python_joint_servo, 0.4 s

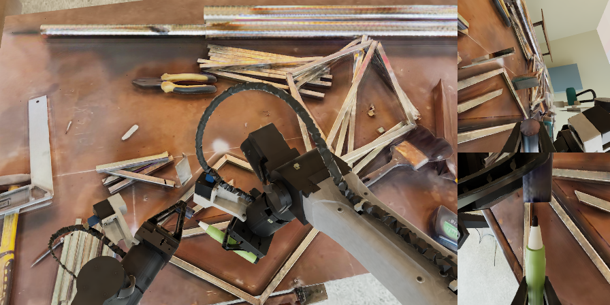R joints 11 81 54 -56 -33 -29, 229 -93 102, 0 55 -84, 67 -62 -41, 16. L joints -36 88 20 58 11 -73, 302 -27 129, 68 -71 -18, -7 -30 95, 18. Camera 91 -43 702, 44 -15 -88, -33 -95 0
right.servo_j([0.189, 1.412, 0.941, -0.975, -0.569, -0.512])
right.gripper.move(0.016)
left.servo_j([-0.626, 1.541, 0.352, 1.008, 0.184, -1.275])
left.gripper.move(0.018)

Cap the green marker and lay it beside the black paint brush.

right.gripper.move(0.001)
left.servo_j([-0.629, 1.534, 0.357, 1.024, 0.182, -1.284])
left.gripper.move(0.004)
